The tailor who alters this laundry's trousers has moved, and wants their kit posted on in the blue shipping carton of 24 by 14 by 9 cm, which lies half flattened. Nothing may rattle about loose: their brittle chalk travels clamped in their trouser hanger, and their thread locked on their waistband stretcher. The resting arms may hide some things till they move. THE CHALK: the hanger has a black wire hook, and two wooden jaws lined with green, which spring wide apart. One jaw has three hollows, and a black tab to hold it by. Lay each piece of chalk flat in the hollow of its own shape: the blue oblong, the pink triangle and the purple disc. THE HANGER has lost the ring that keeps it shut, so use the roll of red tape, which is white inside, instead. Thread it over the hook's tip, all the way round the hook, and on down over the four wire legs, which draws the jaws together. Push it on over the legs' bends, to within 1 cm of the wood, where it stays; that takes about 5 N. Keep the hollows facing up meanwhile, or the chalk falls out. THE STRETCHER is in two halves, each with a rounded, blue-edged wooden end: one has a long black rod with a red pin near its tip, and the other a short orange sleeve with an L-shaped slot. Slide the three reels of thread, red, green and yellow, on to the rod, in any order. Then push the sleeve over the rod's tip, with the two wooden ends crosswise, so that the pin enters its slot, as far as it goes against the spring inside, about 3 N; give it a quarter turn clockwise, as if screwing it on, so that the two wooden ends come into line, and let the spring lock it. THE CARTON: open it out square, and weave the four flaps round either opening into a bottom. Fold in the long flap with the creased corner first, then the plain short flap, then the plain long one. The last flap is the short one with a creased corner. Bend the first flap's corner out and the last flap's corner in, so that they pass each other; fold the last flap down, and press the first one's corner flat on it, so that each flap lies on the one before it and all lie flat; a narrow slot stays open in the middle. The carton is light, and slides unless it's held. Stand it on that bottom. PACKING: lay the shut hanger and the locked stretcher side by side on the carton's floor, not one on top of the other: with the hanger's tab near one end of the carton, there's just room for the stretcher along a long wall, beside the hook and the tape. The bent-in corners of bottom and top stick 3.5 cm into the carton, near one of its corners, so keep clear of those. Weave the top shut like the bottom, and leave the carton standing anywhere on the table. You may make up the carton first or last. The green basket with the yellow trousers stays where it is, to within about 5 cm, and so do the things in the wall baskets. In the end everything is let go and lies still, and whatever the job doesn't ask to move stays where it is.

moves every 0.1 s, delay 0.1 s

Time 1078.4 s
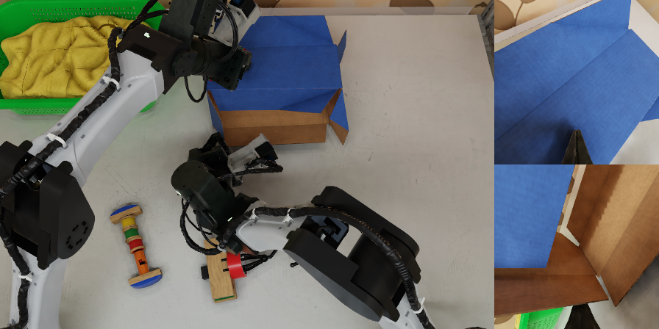C567 R484694351497531595534590471000 L500670372555573540574478437000

R517497533500498498500 L483552480483499512500
R510503534500497498500 L483552480483499512500
R505503526500498497500 L483552480483499512500
R503504517500498497500 L482552481483498513500
R506503493499498497500 L482552480483499513500
